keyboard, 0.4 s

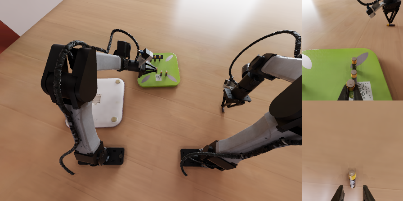R 391 524 186, -4 96 -28, 99 0 -14, 27. L 16 474 381, 96 29 4, 3 2 -100, 9. Camera 556, 0 92 38, 100 0 0

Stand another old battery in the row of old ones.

R> a3 f5 s4 k1 L> a1 s1 x9
